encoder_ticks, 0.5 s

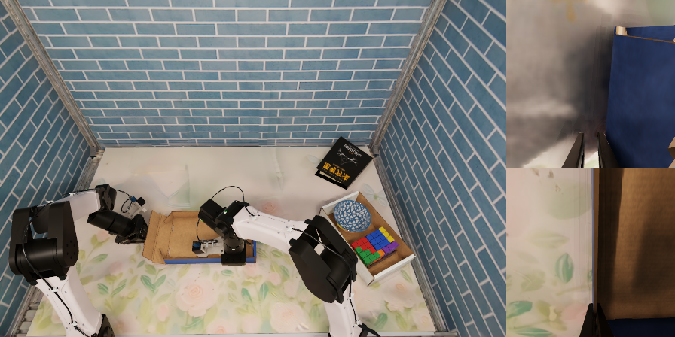R joints 51 113 83 -57 1 -41, 242 -12 43, 3 4 -100, 100 1 3, 2. L joints 10 113 68 -55 38 14, 315 256 23, -2 -64 -77, 1 -77 64, 14. Camera -119 -62 895, 64 -1 -77, -1 -100 0
2623,3339,2995,1400,2055,1586,2,2166,3329,2818,1421,2485,2205,14

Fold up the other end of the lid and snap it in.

2618,3363,2970,1387,2052,1582,0,2155,3340,2807,1425,2624,2204,25
